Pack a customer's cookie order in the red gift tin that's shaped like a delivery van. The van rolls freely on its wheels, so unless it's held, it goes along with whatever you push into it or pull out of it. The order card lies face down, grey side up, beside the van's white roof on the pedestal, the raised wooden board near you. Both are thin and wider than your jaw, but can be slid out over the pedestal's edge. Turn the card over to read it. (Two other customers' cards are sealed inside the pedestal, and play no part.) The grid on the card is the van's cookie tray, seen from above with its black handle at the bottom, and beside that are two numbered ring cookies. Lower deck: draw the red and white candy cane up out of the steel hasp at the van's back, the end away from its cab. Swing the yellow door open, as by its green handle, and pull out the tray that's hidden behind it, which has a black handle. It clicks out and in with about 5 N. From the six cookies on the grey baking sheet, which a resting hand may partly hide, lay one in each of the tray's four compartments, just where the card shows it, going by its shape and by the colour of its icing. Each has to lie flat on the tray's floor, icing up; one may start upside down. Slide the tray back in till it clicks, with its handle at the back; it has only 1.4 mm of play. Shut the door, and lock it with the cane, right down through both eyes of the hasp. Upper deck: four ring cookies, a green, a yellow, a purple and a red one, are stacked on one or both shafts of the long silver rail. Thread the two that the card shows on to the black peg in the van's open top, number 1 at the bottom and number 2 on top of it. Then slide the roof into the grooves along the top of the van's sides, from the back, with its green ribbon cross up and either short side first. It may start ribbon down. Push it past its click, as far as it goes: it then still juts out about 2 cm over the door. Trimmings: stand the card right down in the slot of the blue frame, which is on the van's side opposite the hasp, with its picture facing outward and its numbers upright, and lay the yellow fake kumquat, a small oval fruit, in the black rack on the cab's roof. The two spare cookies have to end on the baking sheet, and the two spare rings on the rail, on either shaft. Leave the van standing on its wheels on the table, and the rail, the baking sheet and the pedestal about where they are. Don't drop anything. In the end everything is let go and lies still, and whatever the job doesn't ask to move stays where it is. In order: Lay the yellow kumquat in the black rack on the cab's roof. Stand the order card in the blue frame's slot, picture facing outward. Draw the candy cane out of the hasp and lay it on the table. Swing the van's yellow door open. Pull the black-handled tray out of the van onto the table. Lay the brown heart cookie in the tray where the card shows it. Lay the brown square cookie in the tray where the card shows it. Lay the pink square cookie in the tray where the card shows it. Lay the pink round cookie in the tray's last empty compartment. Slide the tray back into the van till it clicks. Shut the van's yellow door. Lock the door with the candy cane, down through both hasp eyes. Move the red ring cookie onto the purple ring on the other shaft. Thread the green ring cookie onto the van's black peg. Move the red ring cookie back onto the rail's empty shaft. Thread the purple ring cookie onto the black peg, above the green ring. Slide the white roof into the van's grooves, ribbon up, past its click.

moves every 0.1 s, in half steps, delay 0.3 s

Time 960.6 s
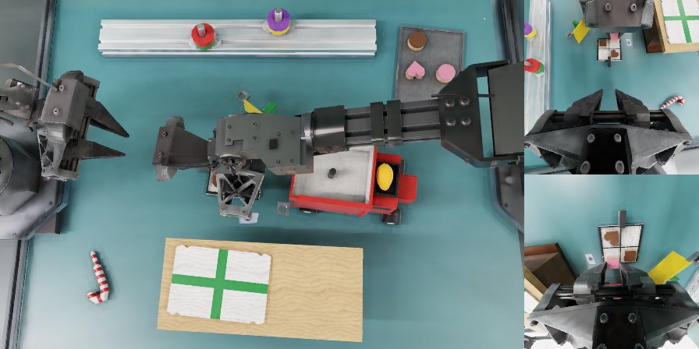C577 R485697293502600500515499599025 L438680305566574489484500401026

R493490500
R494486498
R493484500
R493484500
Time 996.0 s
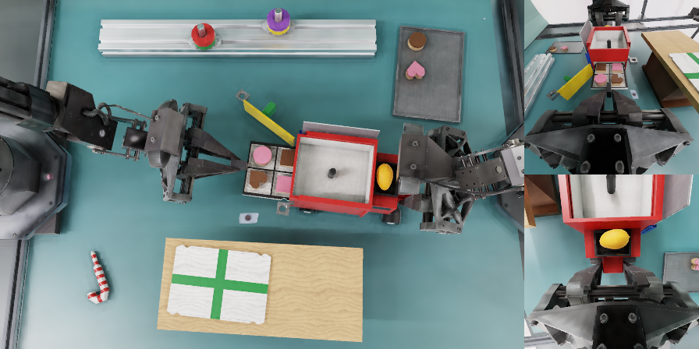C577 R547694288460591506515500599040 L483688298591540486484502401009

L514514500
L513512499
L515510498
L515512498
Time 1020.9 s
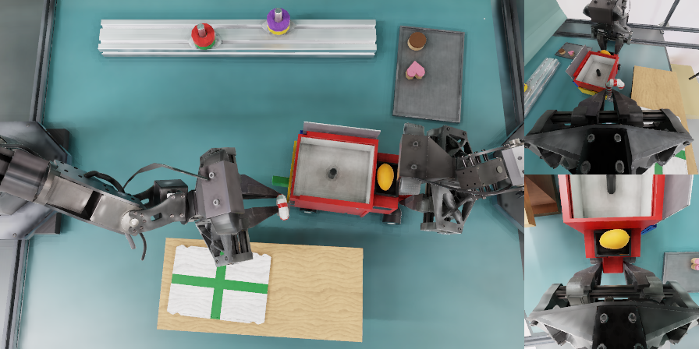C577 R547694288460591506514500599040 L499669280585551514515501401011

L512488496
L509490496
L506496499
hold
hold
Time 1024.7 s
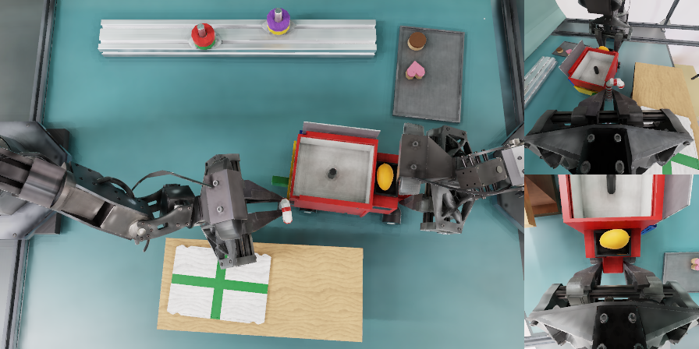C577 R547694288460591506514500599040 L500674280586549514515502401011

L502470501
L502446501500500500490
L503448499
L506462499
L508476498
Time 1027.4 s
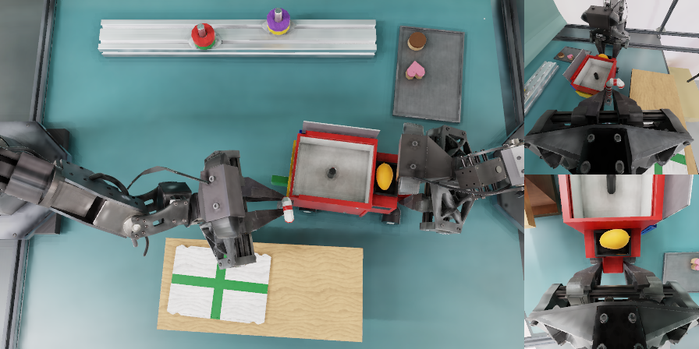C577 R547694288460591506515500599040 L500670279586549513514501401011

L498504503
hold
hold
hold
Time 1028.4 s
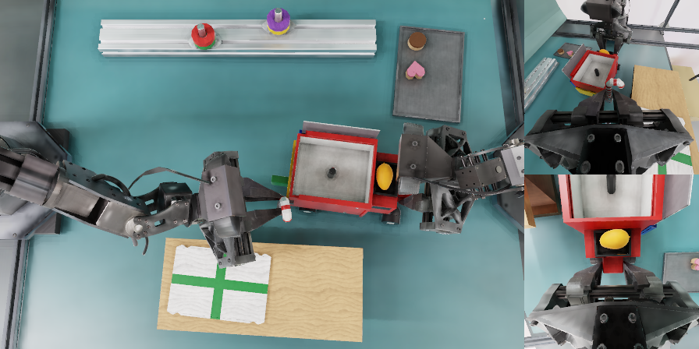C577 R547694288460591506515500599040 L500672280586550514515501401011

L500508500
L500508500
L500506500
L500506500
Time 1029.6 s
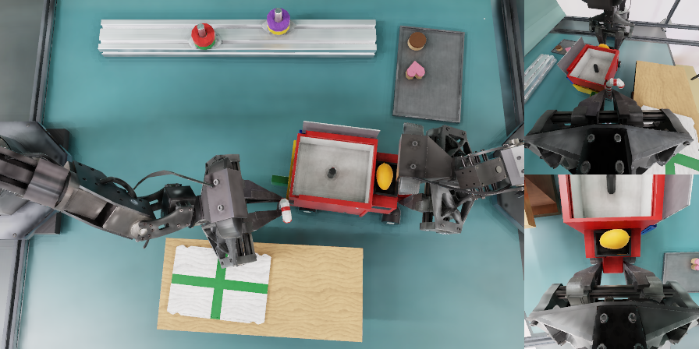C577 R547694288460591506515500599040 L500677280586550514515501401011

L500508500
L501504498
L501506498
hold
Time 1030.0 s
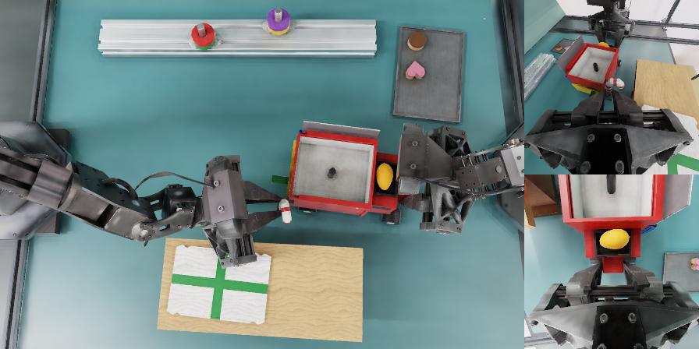C577 R547694288460591506515500599040 L500678280586550514515501401011

L500504500
L500504500
hold
hold
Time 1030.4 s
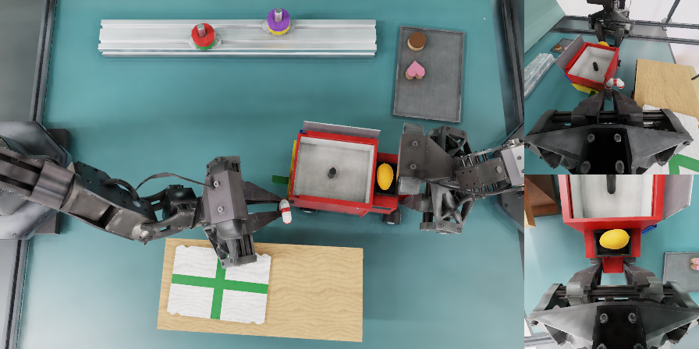C577 R547694288460591506515500599040 L500678280586549514515501401011

L498504499
L500504500
L499504497
L498504499
L497504501
L498504499
hold
L498504499
L498504499
hold
L498502499
L497502501
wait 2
L500500500
L500498500
L503496499
L501496498
L501494498
L499492497
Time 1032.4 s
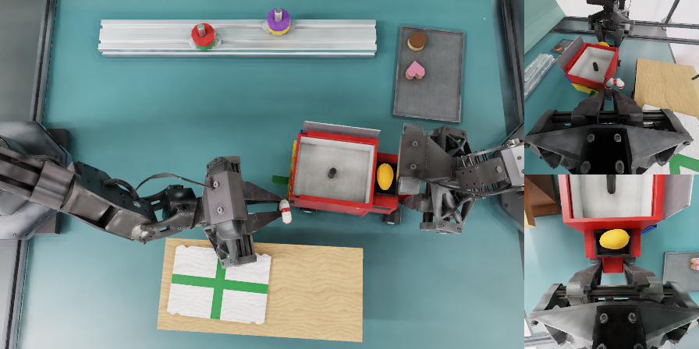C577 R547694288460592506515500599040 L500678280586549514515502401011

L499492497
L499490497
L499490497
L499490497
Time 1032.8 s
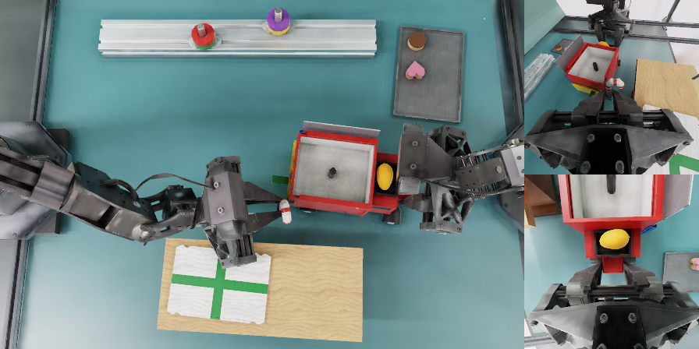C577 R547694288460591506515500599040 L500678280586550514515502401011

L499490497
L499490497
L498492499
L498494499
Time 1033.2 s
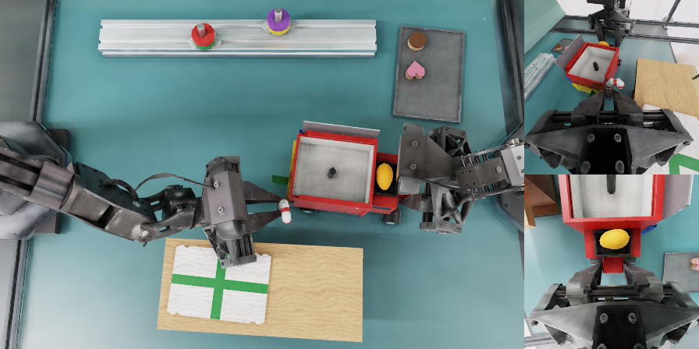C577 R547694288460591506515500599040 L499678280585550514516502401011

L499496502
L501500503
L501504503
L502504504
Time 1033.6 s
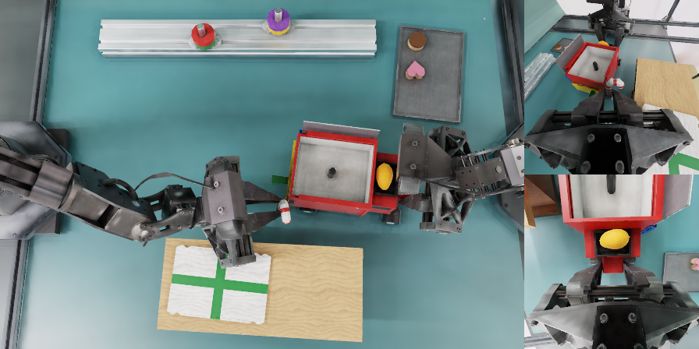C577 R547694288460591506515500599040 L499678280585550514515502401011

L502506504
L504508505
L504512505
L505514503
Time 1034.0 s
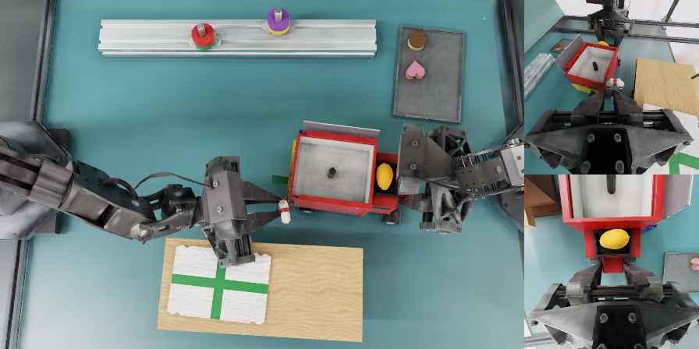C577 R547694288460591506515500599040 L499678280586550513515502401011

L505514503
L505514503
L505512503
L504510500
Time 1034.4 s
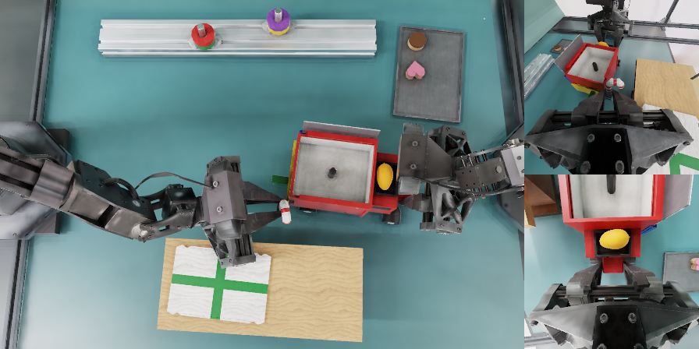C577 R547694288460591506515500599040 L500678280586549513514501401011

L504508500
L504506500
L506506499
L504506498
L504504498
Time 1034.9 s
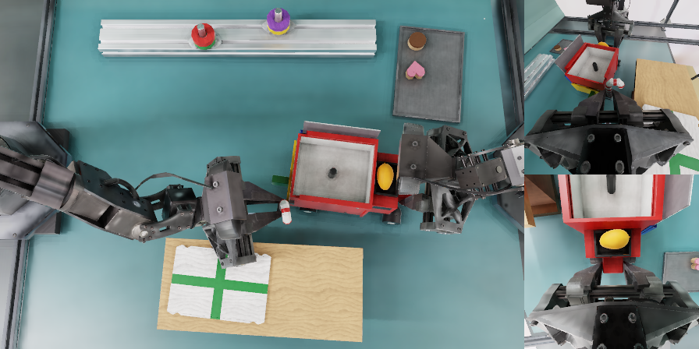C577 R547694288460592506515500599040 L500678280586549514515501401011

L502504497
L501504498
L501502498
hold
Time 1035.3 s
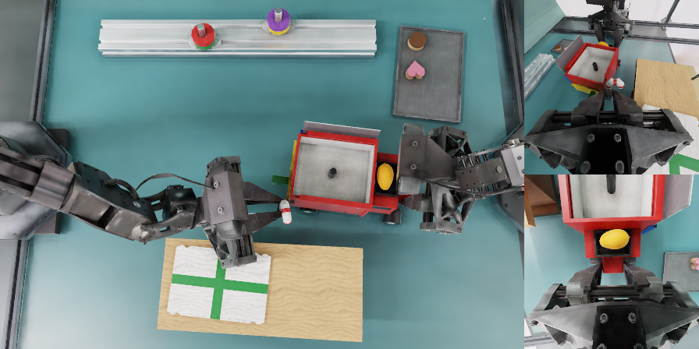C577 R547694288460592506515500599040 L500678280586549514515502401011

L499502497
hold
L498502499
L497502498
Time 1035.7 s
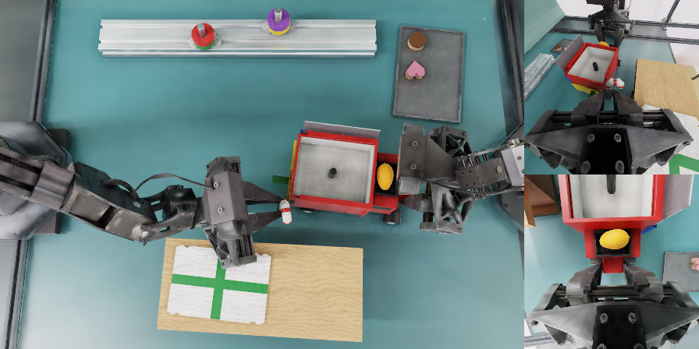C577 R547694288460592506515500599040 L500678280586549514515502401011

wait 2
L494502501
L496500502
L496500502
L498502503
L500500504
L500502504
L498502506
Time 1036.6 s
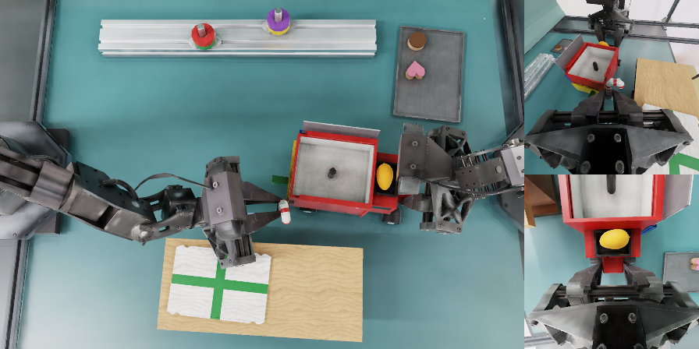C577 R547694288460591506515500599040 L499678280586549514515502401011

L500502507
L501502506
L501502506
L502502508
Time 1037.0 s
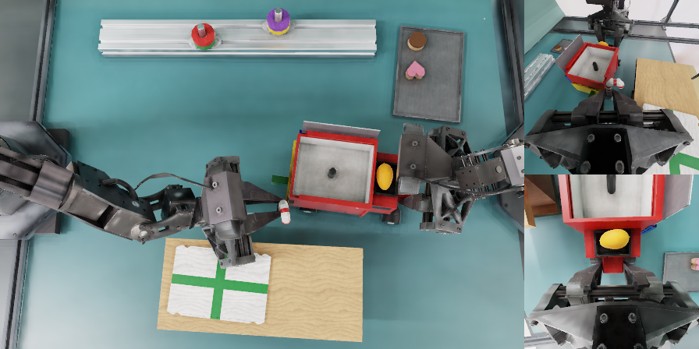C577 R547694288460591506515500599040 L499678280586549514515502401011

L502502508
L503502507
L505502508
L506502509
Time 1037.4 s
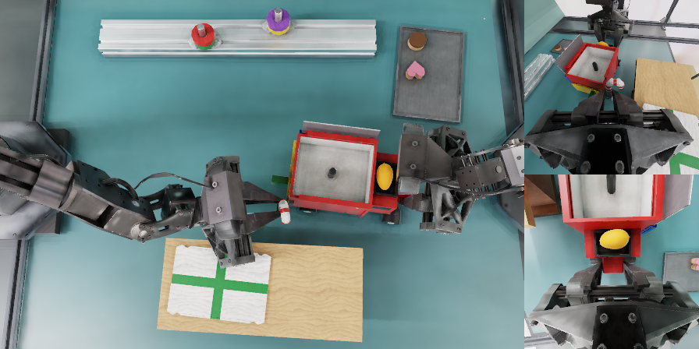C577 R547694288460591506515500599040 L499678280586549513514502401011

L507500507
L507498507
L507498507
L510496506
L510496506
L511494505
L511494505
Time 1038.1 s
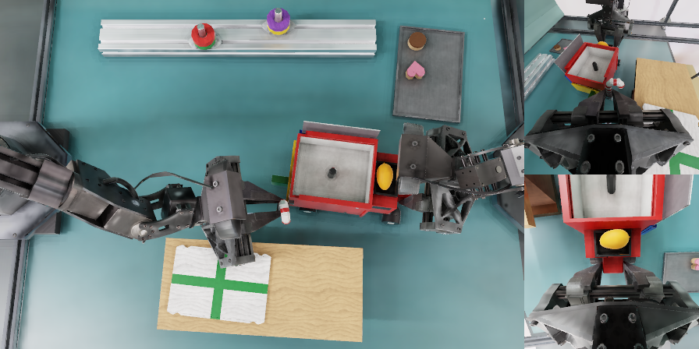C577 R547694288460591506515500599040 L499678280586550513514502401011

L510494504
L511492502
L509492501
L510492499
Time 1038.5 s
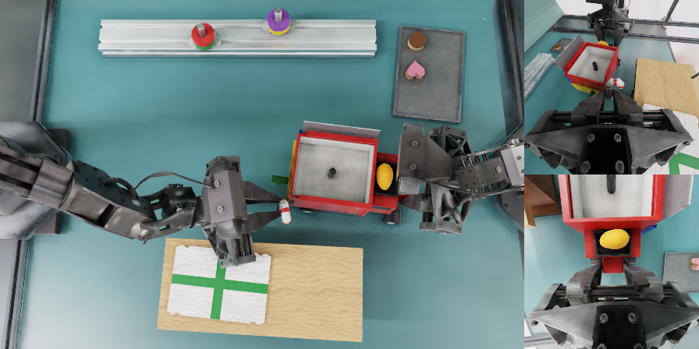C577 R547694288460591506515500599040 L499678280585550513515501401011

L508494498
L509494496
L508494498
L508496495
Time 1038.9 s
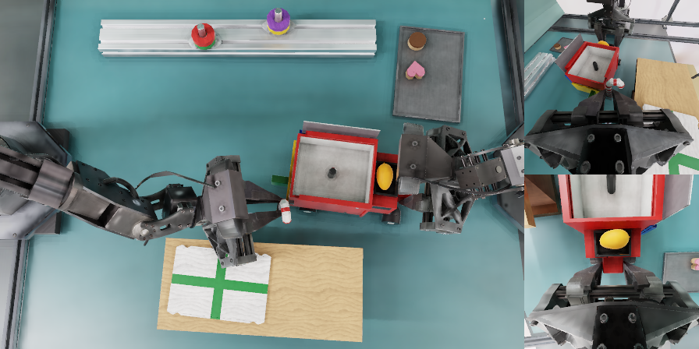C577 R547694288460591506515500599040 L499678280585551514515501401011

L507500497
L507502497
L505504496
L504506498
L502506497
L501506498
L501504498
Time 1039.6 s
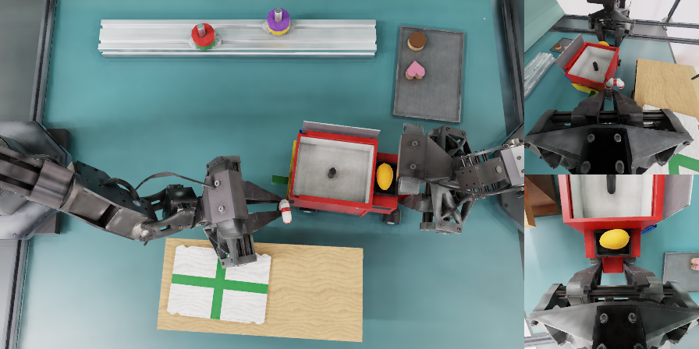C577 R547694288460591506515500599040 L500678280586550514515501401011

L500506500
L498506499
L500506500
L499508502
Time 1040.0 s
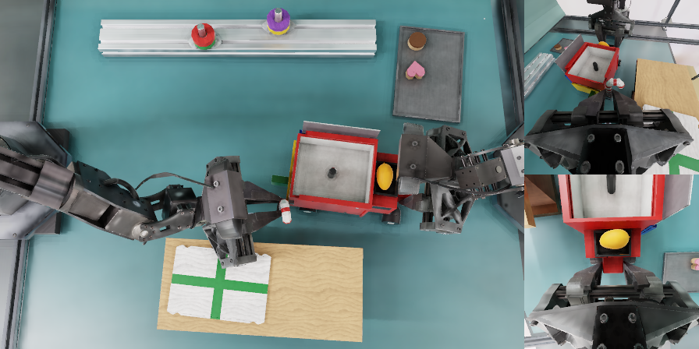C577 R547694288460591506515500599040 L500678280586549514515501401011

L499508502
L498508503
L498510503
L498510503
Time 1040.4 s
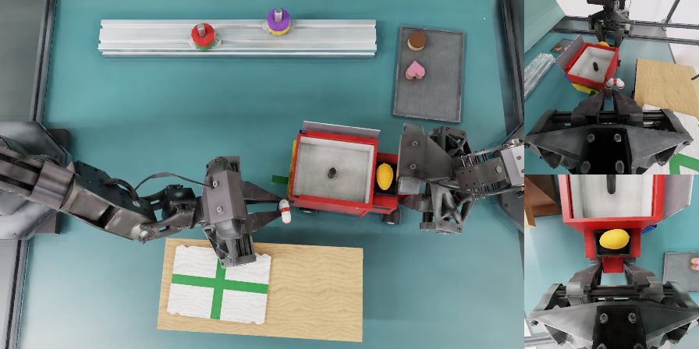C577 R547694288460591506515500599040 L500678280586549514515501401011

L500510504
L500510504
L500510504
L501508506
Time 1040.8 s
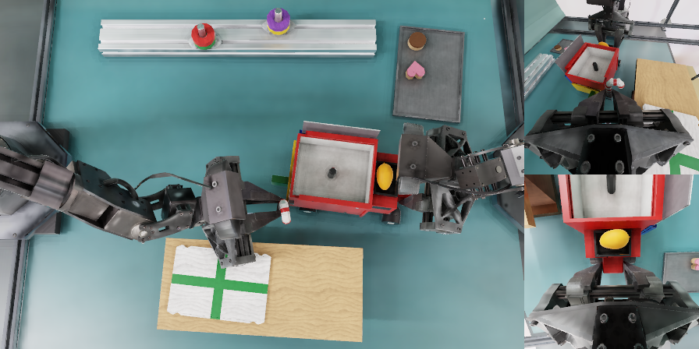C577 R547694288460591506515500599040 L499678280586549514515501401011

L502508508
L501510506
L502508508
L505506508
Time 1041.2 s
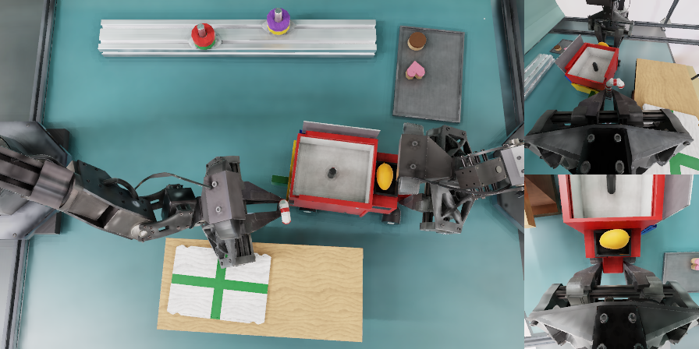C577 R547694288460591506515500599040 L499678280586549513514501401011

L505504508
L505504508
L505500508
L506498506
L507496507
L508494505
L508492505
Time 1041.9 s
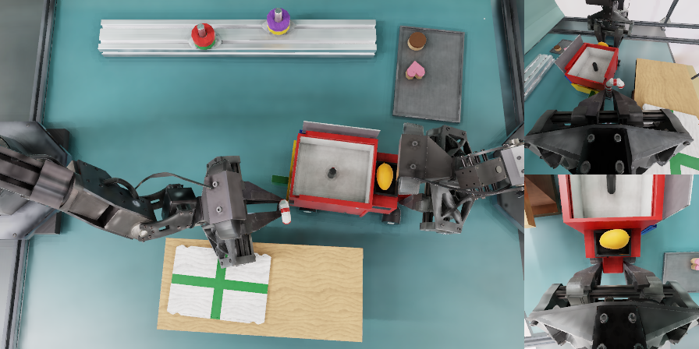C577 R547694288460591506515500599040 L500678280586549513514502401011

L507490504
L508490503
L508488503
L507490500
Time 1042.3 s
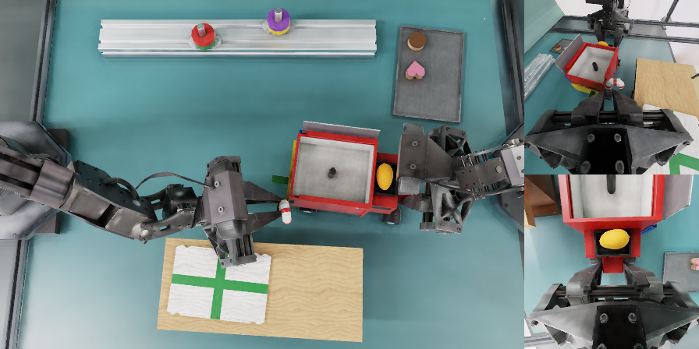C577 R547694288460591506515500599040 L500678280586550513514502401011

L507488500
L507488497
L508486498
L507486497
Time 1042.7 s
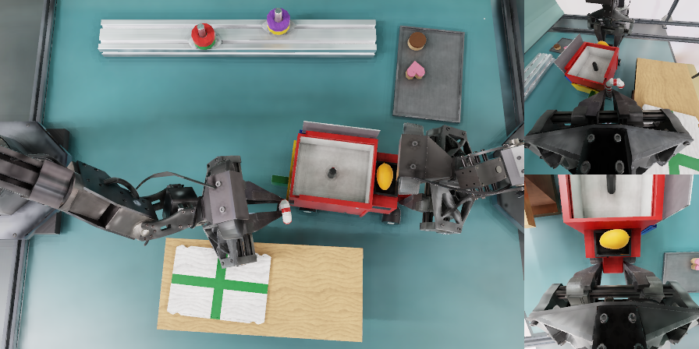C577 R547694288460591506515500599040 L500678280585551514515502401011

L506486494
L503488495
L505488496
L503488495
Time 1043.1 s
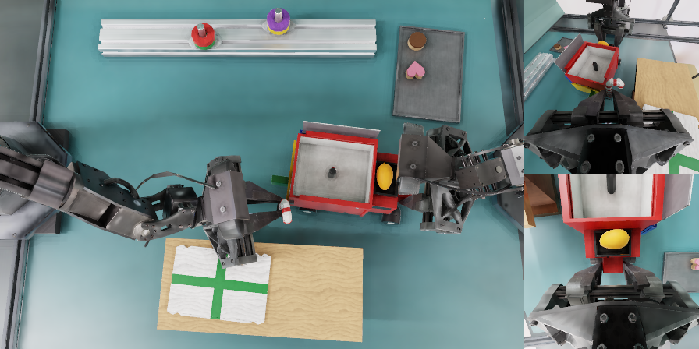C577 R547694288460591506515500599040 L500678280585551514515502401011

L502488497
L502490497
L499490497
L499494497
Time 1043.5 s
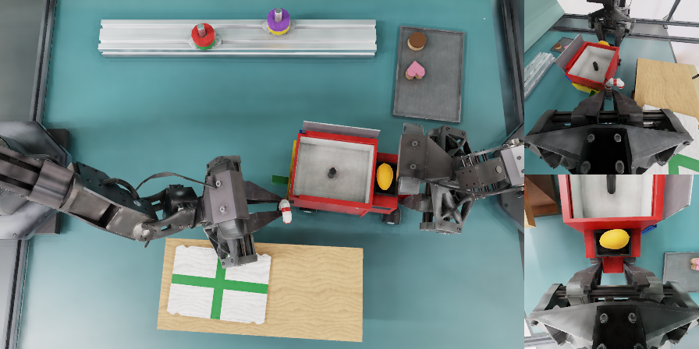C577 R547694288460591506515500599040 L500678280585551514516502401011

L499494497
L499496497
L498500499
L498502499
L500504500
L499508502
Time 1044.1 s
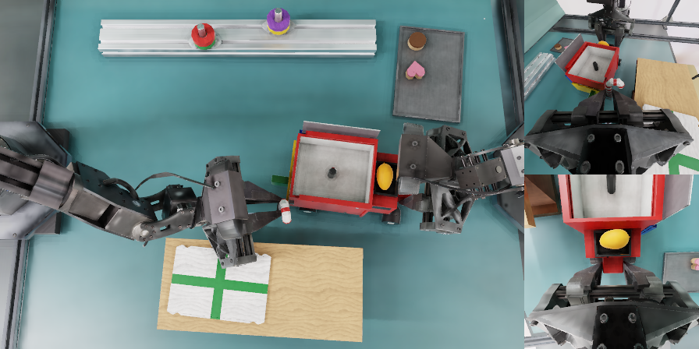C577 R547694288460591506515500599040 L499678280585550514515502401011

L499510502
L498512503
L501512503
L500510504
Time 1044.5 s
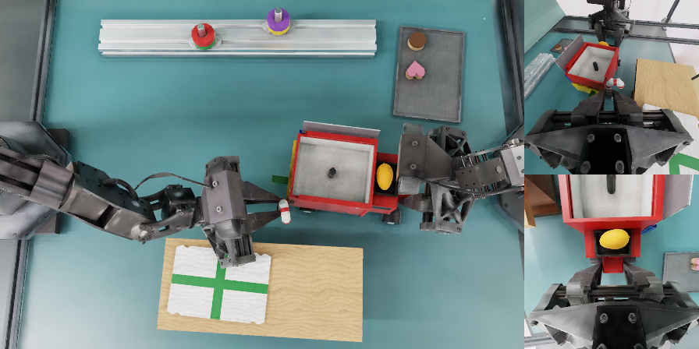C577 R547694288460591506515500599040 L499678280586549514515501401011

L501510503
L501508503
L501504506
L503504507
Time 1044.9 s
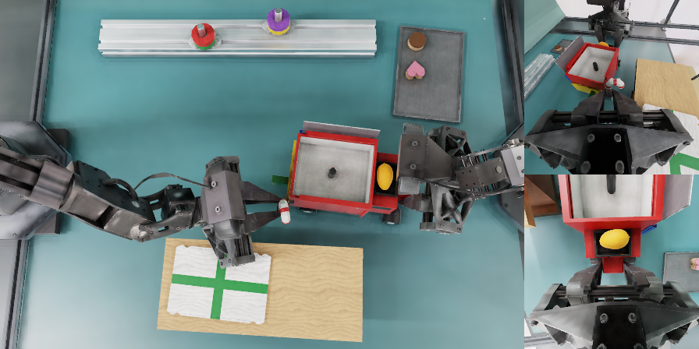C577 R547694288460591506515500599040 L499678280586549514515501401011

L503502507
L503502507
L505500508
L506500506
L506498506
L508496505
L508496505
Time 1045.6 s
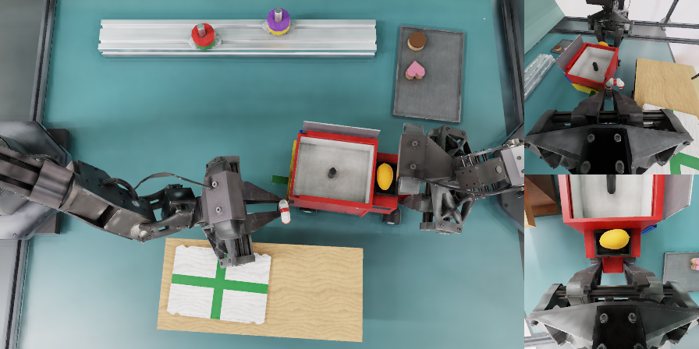C577 R547694288460591506515500599040 L499678280586549513514502401011

L508494505
L510494504
L510494504
L511492502
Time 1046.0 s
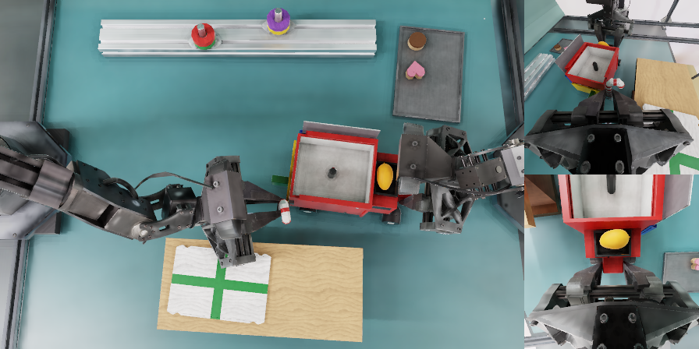C577 R547694288460591506515500599040 L499678280586550514515502401011

L500500500
L500500500
hold
hold
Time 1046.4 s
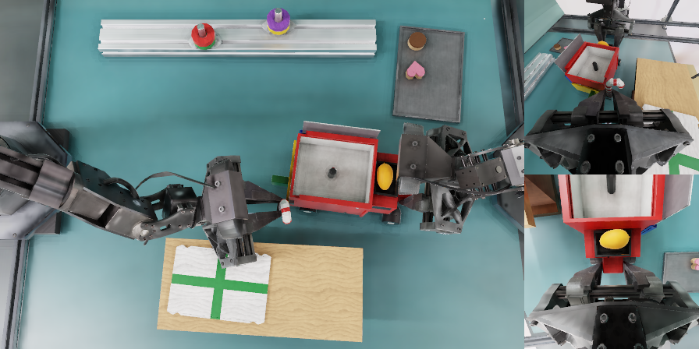C577 R547694288460591506515500599040 L500678280585550514515501401011

hold
hold
hold
hold
L502498501500500500514
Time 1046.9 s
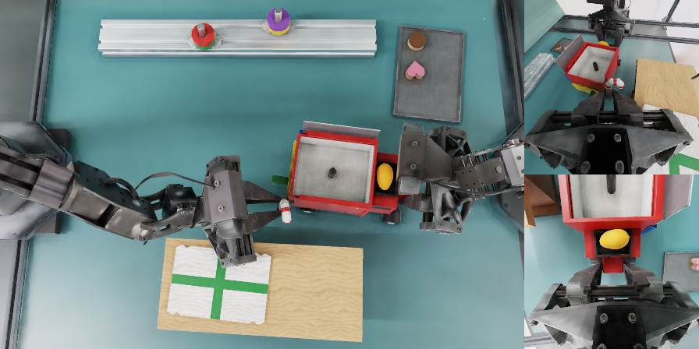C577 R547694288460591506515500599040 L499678280586550514515501401011

L500498500499500502514
L500498500499500502511
hold
L503496499
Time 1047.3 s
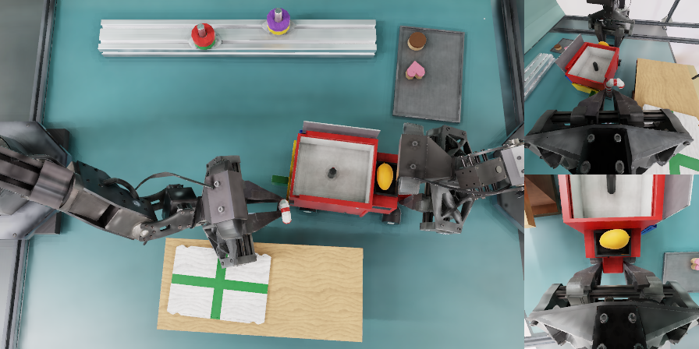C577 R547694288460591506515500599040 L499678280586550514515502401017

L503496499
L503496499
L503496499
L504494500
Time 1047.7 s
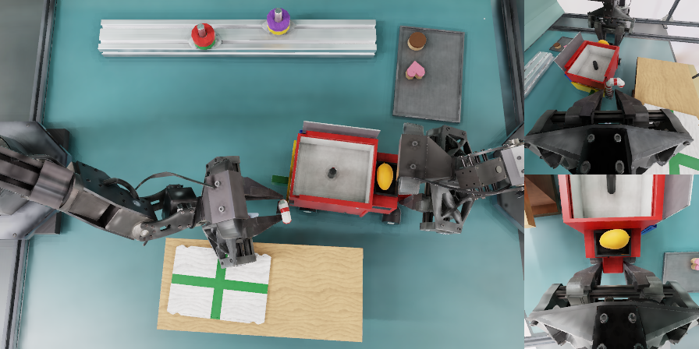C577 R547694288460591506515500599040 L499679280585551514515501401023

R500500500500500500519 L503496499
R500500500500500500519
R500498500500500500515
hold
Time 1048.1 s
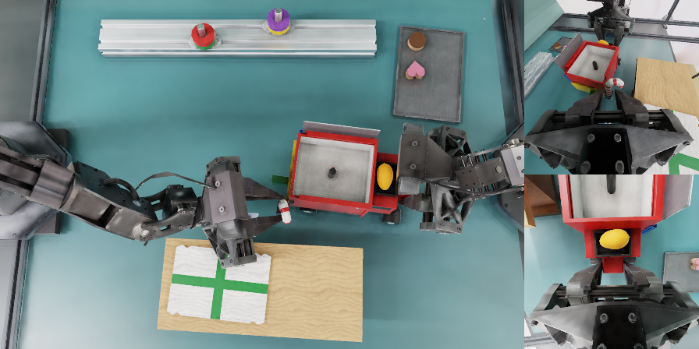C577 R547694288460592506515500599043 L500679280585551514515501401023

hold
hold
hold
L478498498
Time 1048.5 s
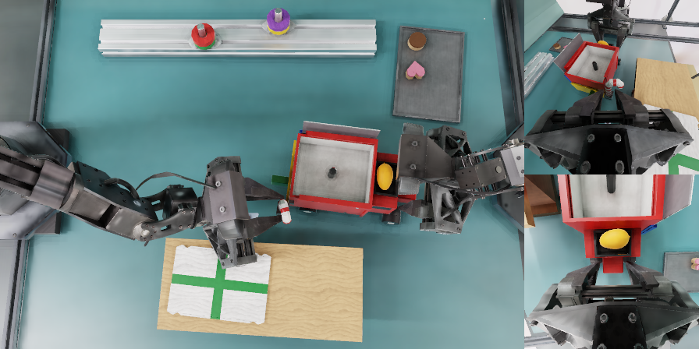C577 R547694288460592506515500599058 L500679280585551514515501401023

L457498494
L441486500499502502500
L436476504497504505500
R506484499 L445484534495506511506
R513468499 L457500560494506517506
R515458498 L463512583493502522500
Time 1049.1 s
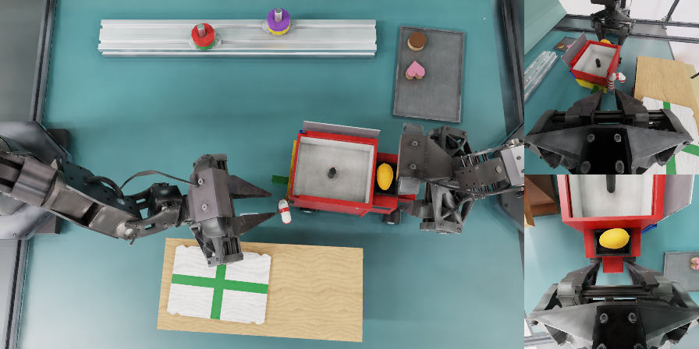C577 R547694288460592506515500599058 L494676281585550514515501401023

R509468496 L474514564495500516500
R503464492 L473516554495502516505
R499458490 L471516557495504518505
R498448489 L465516577493502522500
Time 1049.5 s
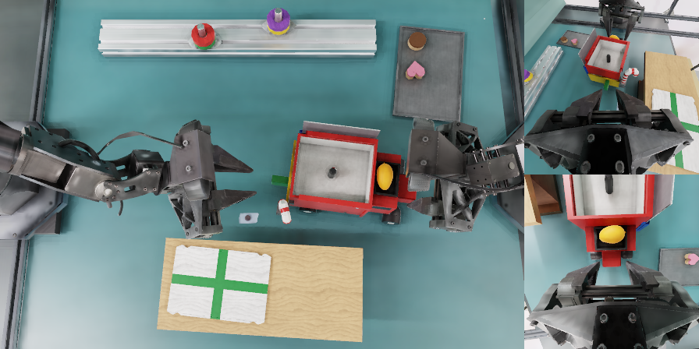C577 R550689288461592506515500599058 L487674292581558510513498401029

R498462492 L472514558495500518500
R486454489501498498500 L475512555495500518505
R476438482 L475512558496502521505
R467422477500498496500 L473510575496500526500
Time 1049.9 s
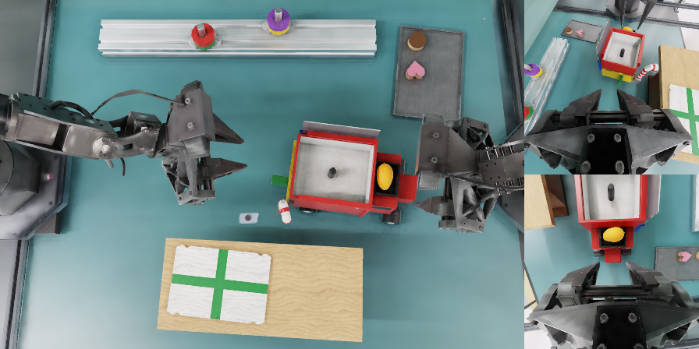C577 R551682287461592506515500599058 L483675303575565507512497401033

R476444482 L481506559498500518500
R473446483500502496500 L481506556498502518505
R467444477501502491500 L479508560498502522505
R459432471501502491500 L475508577496500528500
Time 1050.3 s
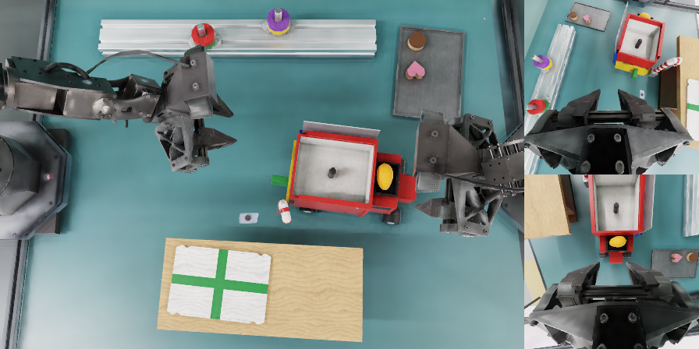C577 R547672285463593506515499599058 L479676314567574505512496401038

R470452481500500493500 L481512556496498521500
R462460474499502490500 L480514554495500523505
R449464465501502487500 L480514558494502527505
R439458459501502484500 L475514572495502530500
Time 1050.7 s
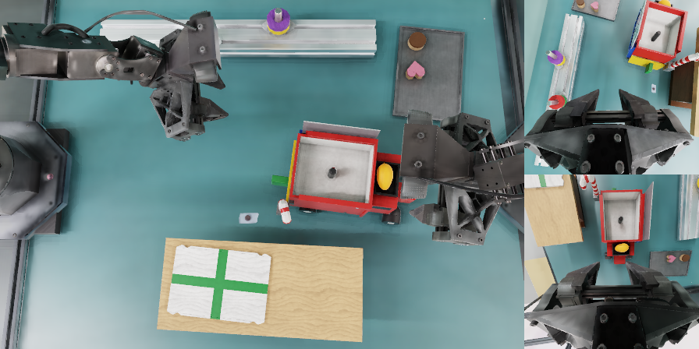C577 R543664282467594507515498599058 L476676323559580504511497401042

R433468453500500486500 L473514575496500533505
R429478452499502487500 L474514571496500533500
R426486448499500487500 L476514568496500533500
R449490465500500493500 L484512544496500521500
